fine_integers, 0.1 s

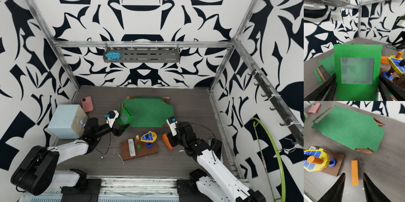R 248 -175 156, 60 35 -72, 48 -88 -3, 39. L 321 100 178, 61 -77 -19, -78 -62 0, 86. Camera -114 -63 914, 62 0 -78, 1 -100 1
24818,-17498,15567,-26471,-6630,-10649,3905,32083,9995,17809,18718,-8973,15360,8558

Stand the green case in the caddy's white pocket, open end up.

25154,-16276,19222,-26801,-6011,-9101,3888,30133,9334,17471,16591,-9920,15176,4527
